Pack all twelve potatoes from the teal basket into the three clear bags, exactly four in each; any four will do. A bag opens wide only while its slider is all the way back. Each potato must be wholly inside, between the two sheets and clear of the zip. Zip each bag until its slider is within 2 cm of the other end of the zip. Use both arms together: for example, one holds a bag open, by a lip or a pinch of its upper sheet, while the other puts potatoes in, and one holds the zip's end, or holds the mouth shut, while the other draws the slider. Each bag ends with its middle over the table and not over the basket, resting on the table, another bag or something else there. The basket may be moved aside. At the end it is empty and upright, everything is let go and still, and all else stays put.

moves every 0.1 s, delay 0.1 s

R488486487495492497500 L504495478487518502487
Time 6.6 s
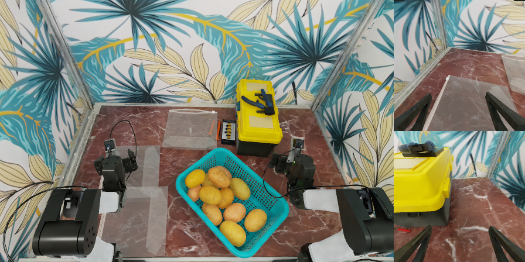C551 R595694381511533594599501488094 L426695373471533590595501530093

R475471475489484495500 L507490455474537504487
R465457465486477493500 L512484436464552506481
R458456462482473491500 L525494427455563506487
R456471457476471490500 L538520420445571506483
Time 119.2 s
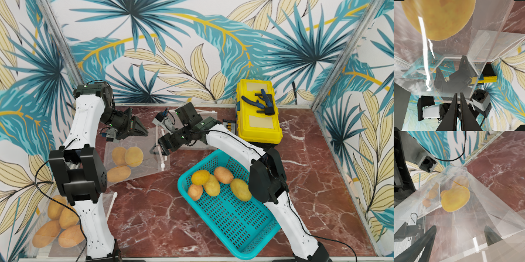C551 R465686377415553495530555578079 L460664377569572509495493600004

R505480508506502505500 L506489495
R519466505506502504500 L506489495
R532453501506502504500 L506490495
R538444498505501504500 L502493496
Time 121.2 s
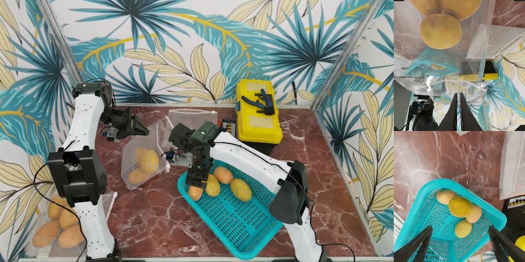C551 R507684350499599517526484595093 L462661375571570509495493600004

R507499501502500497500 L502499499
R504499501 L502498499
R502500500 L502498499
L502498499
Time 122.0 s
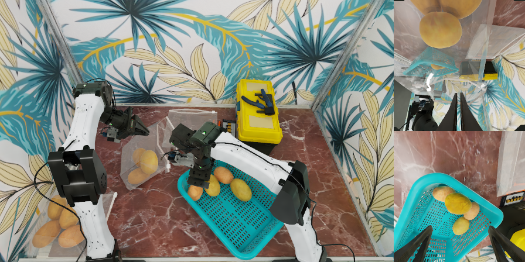C551 R509683350503598519525481595093 L462661375571570508495493600004

hold
hold
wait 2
R502502501495509510500
R505503502491518521500
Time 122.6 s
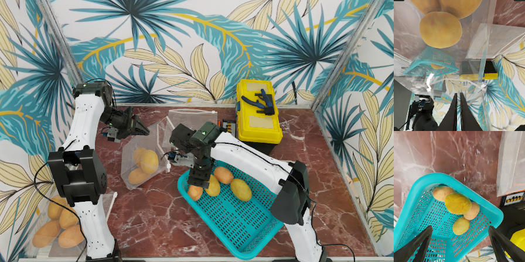C551 R510684350503598519525481595093 L462661375572569508495493600004

R506504505487526530500
R500501509487530536500
R488504509488529537500
R480509506488526536500
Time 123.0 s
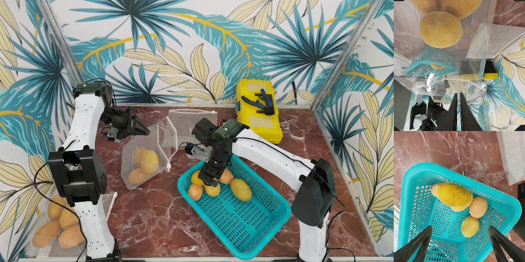C551 R518685351486599508551500586093 L462661375572569508495493600004

R474517506492518527500
R470521506496510519500
R467524508499504513500
R469529508500502510500
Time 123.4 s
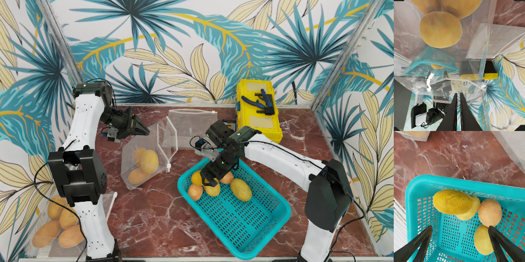C551 R517691352467594505564518574093 L462661375572569508495493600004

R470535507500501507500
R472540504499500504500
R477531503499500503500
R482519503499500504500
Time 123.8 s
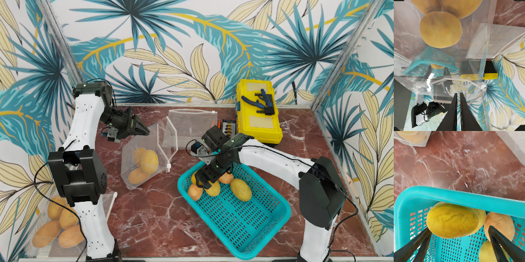C551 R512699353464593507564520574093 L462661375572569508495493600004

R486511503499500504500
R488509502499500503500
R489510501499500502460
R490510501499500502460
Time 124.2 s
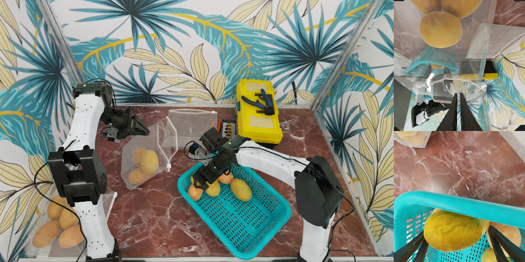C551 R510700353462592507564521574087 L462661375572569508495493600004

R493510503499501501466
R494510503499500500466
R495510502499500500466
R499495502
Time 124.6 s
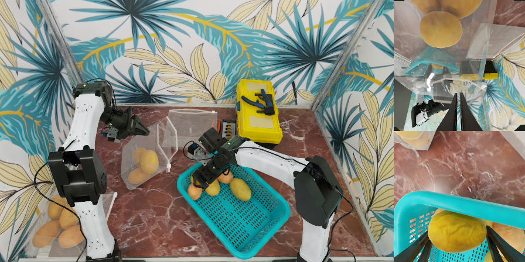C551 R509700353460592507564522574081 L462661375572569508495493600004

R505481500
R511465498
R515450497
R517434497
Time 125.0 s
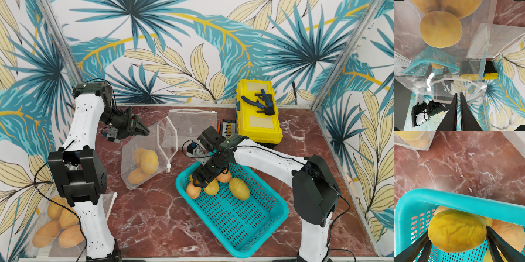C551 R509699353462592504564523573081 L462661375572569508495493600004

R519423496
R519435496503499502490
R516450494503499502490
R514466492
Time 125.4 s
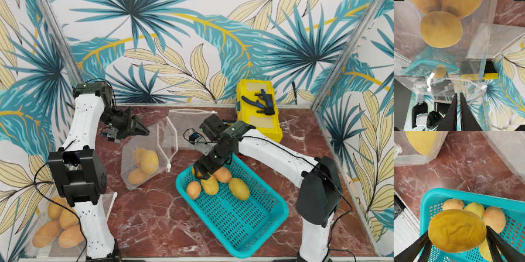C551 R511686354462592504565523573081 L462661375572569508495493600004

R510474493
R508473496503499503490
R506473498504499503490
R505474499504499504490
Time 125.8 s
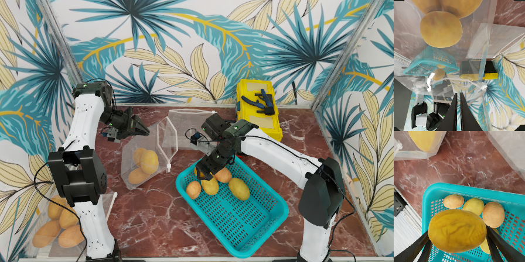C551 R513685353464593503565523573081 L462661375572569508495493600004

R503478500503500503490
R501487501502500502490
R500497500
R500504499
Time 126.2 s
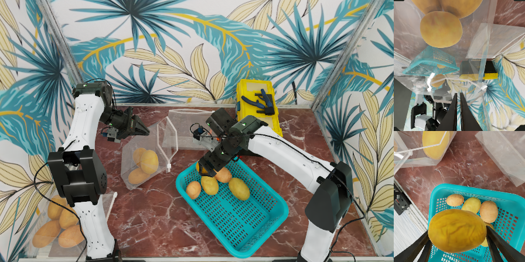C551 R514678353461592507564522574081 L462661375572569508495493600004

R500505499
R499505500
R499505500
R499504500
R499504500
R499504500
R499504500
R500504500
R500504500
R499504500
R499504500
R500504500
R500503500
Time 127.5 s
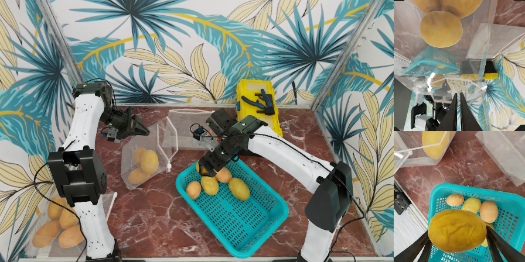C551 R514678353461592506564522574081 L462661375572569508495493600004

hold
hold
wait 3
R489484510508489511490
R478469521516479522490
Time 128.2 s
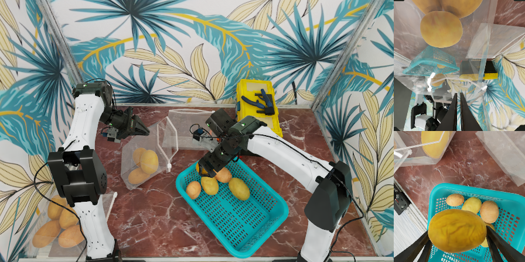C551 R514678353460592506563523574081 L462661375572569508495493600004

R467456531524470531490
R459446536529465536490
R449441539531462539490
R441437542532461541490
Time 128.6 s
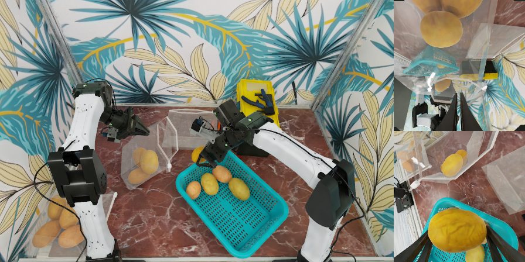C551 R507671362438578508538522590081 L462661375572569508495493600004

R439449540530464538490
R443461531527467534490
R450484515520477524490
R454499506514485516490
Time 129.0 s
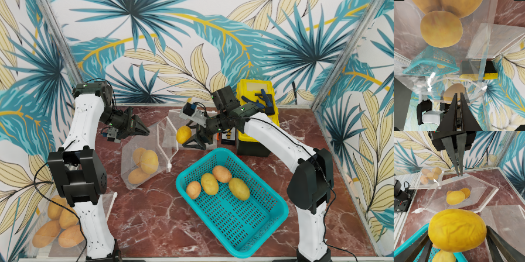C551 R491663375415553501505507600081 L462661375572569508495493600004

R460508501509491510490
R460513498507494508490
R461517499505495506490
R459521499504496505490 L504498500
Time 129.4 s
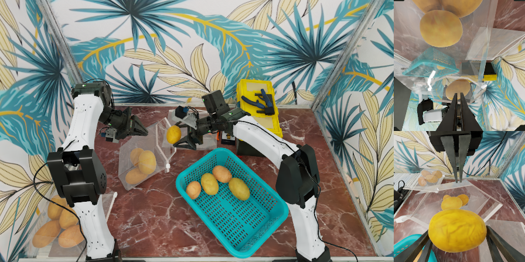C551 R482668379411546498498499600081 L460662375570571509494493600004

R458526498502497503490 L505498499
R460523502502499503490 L505497499
R463518508503500503490 L504498499
R465517513504502504490 L503498498
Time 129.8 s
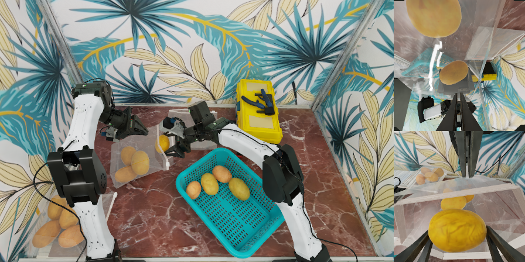C551 R471680376411545493492501600081 L461662376570571510495492599004

R475509512505503503490 L504498496
R482503508505503502490 L504498495497500498497
R487499504505502501514 L504497494497500498497
R487499503505502501513 L505497495497500497497
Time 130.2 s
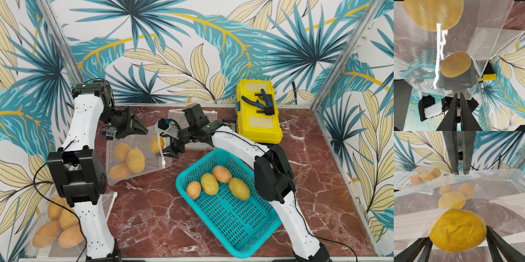C551 R467684379410543494493500600081 L460662376569571511495490599004

R488499502505501501512 L504497495497500498497
R489504502504502500500 L505496495497500497497
R489504502504502500500 L505496495497500497497
R490504502504501500500 L505496496497500497497
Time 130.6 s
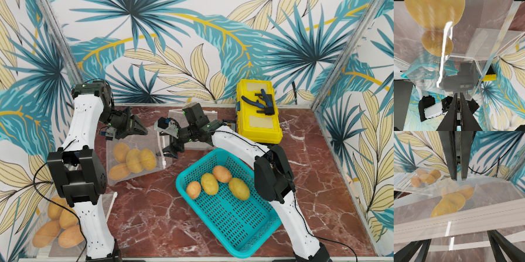C551 R467683379409542494493500600089 L460662376569572510495490599004

R504488499504501500500 L506496496497500497497
R518472497503501500500 L506496495497500497497
R531458495503501499500 L506496496497500497497
R543444494504501500500 L505496497498500497497
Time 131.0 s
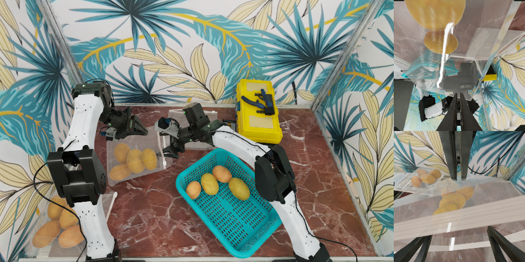C551 R468682379410543494493500600090 L461662376570571510495491600004

R547434492504500501500 L501498499
R550432492504500501500 L498501500
R538454493 L494503501500499504497
R523477490 L490505505502498505497
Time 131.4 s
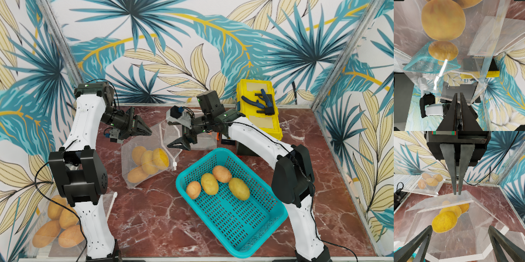C551 R480664379409541498495494600093 L464660374575566506496495600004

R511492489497498498500 L490505507503499506497
R505496488496498499500 L490505508504499506497
R504494489497498500500 L491504508504499505497
R503493490 L492504507504499504497
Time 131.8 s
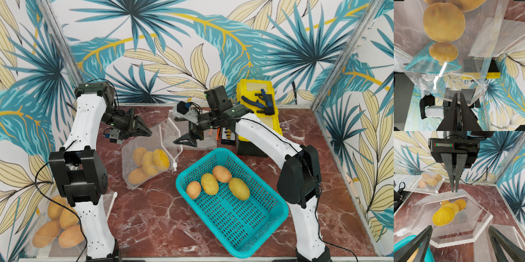C551 R484662379409542499496495600093 L464660373573568506496496600003

R503493490 L493504506504500503497
R503492492 L495504505504500503497
R502492495 L496503505503501503497
R501494498 L497504504503501502497
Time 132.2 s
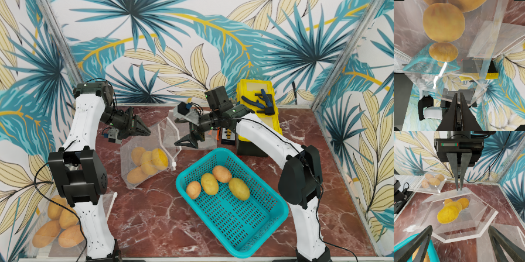C551 R485661377410543496495497600093 L463660374572569507494496600003

R500498499 L498503503
L499503502
R499502501 L499503501
L499503500
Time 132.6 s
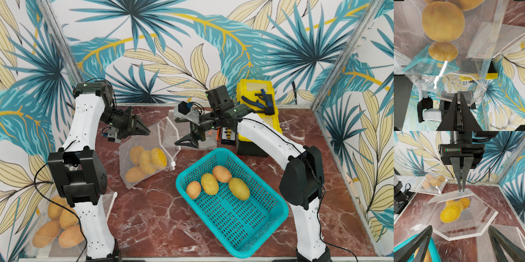C551 R485660377409542496494497600093 L462660375572569508494494600003

L499503500
L499503500
R493504492493508501492 L486502510505502506497
R487508483484515502492 L473501520510503511497
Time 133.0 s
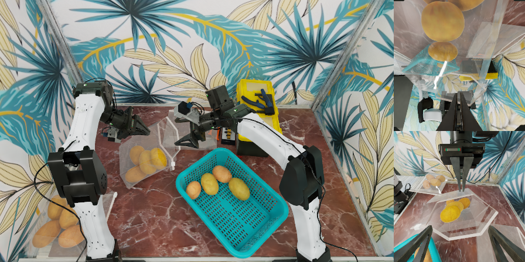C551 R485660376409542496495498600091 L462660374572569508495494600004

R481511476478522502487 L462501529515503516497
R477504479477526504491 L459501535516503517497
R477500486477530505486 L460502532515504517497
R479500491477533505491 L463500531514504516497
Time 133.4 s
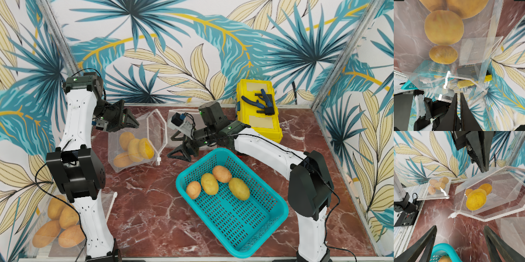C551 R479667364410543499509521597075 L450660383559578519500476597004

R480501493476534505487 L473503523512506515497
R480503492475534505491 L481506518511507515497
R481503492475535506486 L495517509504512516497
R482504492475535506491 L505527505499516518497
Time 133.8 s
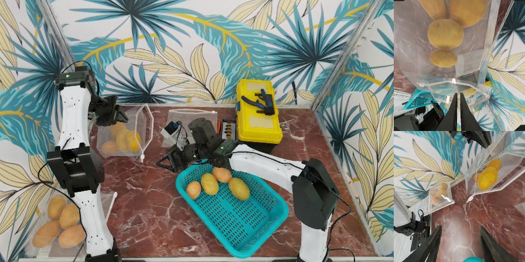C551 R473671355411545511533545583058 L440662389546585525510467594004

R482504491475535506486 L514538500494520521497
R483503491475535506491 L520546496491522522497
R484505493474535505487 L518553493488517522497
R485508495474536505491 L513560491486512522497
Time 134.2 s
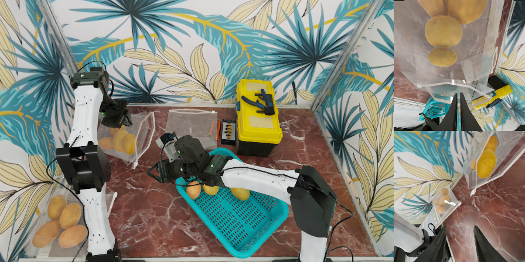C551 R466675346415548521551564557041 L445669388534593516535472589004

R486513500475535504489 L506562493485508523497
R485519504476533503493 L496558493485505525497
R484526510479529502500 L493553496490501525497
R485534513482526501500 L495552494493500525497
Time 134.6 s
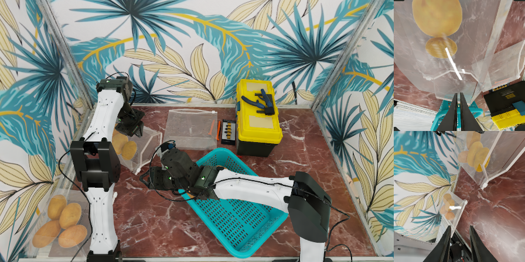C551 R461676340420552530559577524029 L450682386519598504551487585004

R486538517485523500500 L495549495498497525497
R485538519486521500500 L494543494502495524497
R484536521487520500500 L492542494504493523497
R484536521488519500500 L491543494504491523497
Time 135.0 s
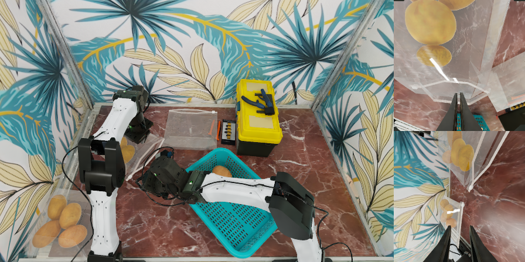C551 R457687342426557535561579500029 L451692386497600509558494582004

R485537520488518500500 L491543494504490522497
R485539519488518500500 L493542494505490521497
R486540518488518499500 L495532493503490515497
R486541518488518499500 L497527491499491509497
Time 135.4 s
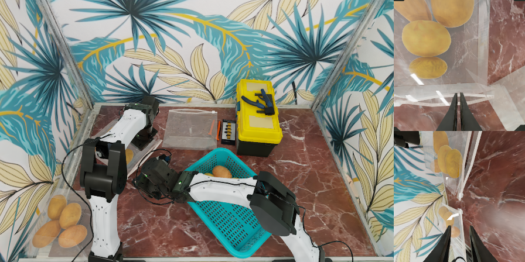C551 R451696345430561536558579481029 L449699387476595520558497582004

R492531515492514499500 L498525490496491503497
R498523511496510498500 L499525488494492501497
R502515509499507498500 L500525487494492501497
R501511510501506498500 L500525487493492501497
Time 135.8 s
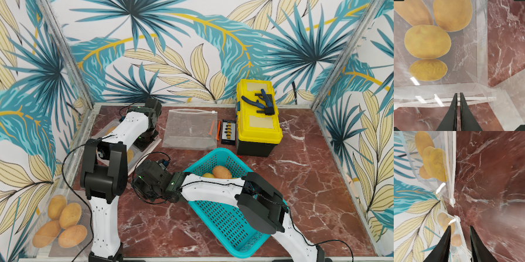C551 R449702347432564536556576468029 L449700388472593523557497582004

R500510509502505498500 L500524487493493501497
R501511510502505497500 L501523487493494500497
R501510508502504497500 L502522487493495499497
R502510506501503498500 L502522487492496499497
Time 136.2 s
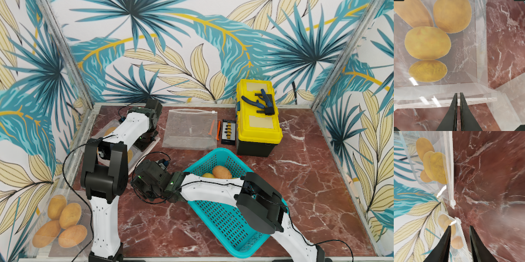C551 R448703348434564538555577466029 L448700388469592524554496584004

R502506503 L503522487492496498497
R501502501 L503521486492497498497
L503521486492497498497
L504521486492497498497
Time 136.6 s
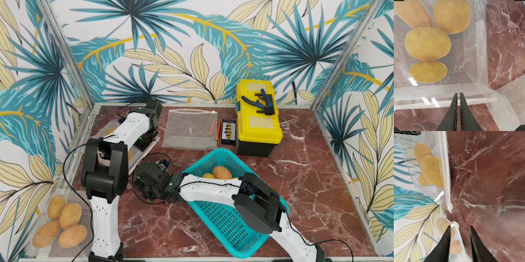C551 R449705349436565540555576466029 L448701388468592524553496585004

L504521486492497498497
L504521486491498498497
L504521486491498498497
L504521486491498498497
R491501507505499502500 L504521486491498498497
R482502514509498504500 L504521486491498497497
R475504519511497506500 L504521486491498497497
R472502521512497507500 L504521486491498498497
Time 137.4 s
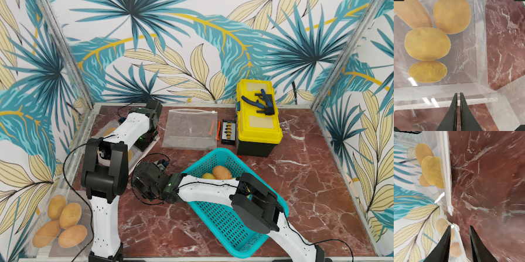C551 R447707351435563542555578468029 L448701388468592524553496585004

R473500520510498506500 L504521486491498497497
R475498520508499505500 L504521486491498497497
R483494516505499503500 L504521486491498497497
R492494511504499502500 L504521486491498498497
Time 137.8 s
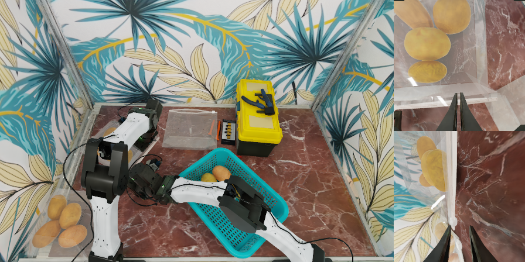C551 R438710355431557544552582475029 L448701388468592524553496585004

R498494507 L504521486491498497497
R499496505 L504520486491498497497
R499495505502500500479 L504521486491498497497
R499495505502500500479 L504521486491498497497
